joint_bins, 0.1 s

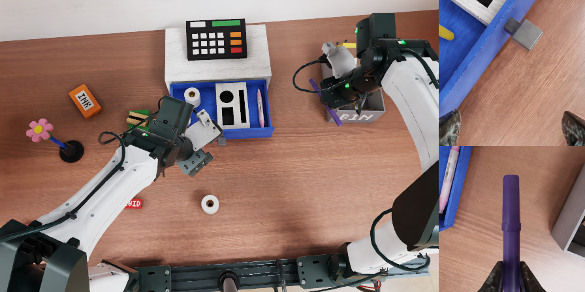R joints -6 104 87 -60 -10 -20, 390 -250 161, 23 15 -96, 29 -95 -8, 11. L joints -26 91 54 -30 10 28, 304 71 98, 27 -33 -90, -82 -57 -4, 71. Camera 72 30 786, 32 -2 -95, -7 -100 0

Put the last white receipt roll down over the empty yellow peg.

145 140 140 125 136 155 0 122 113 113 127 134 142 190
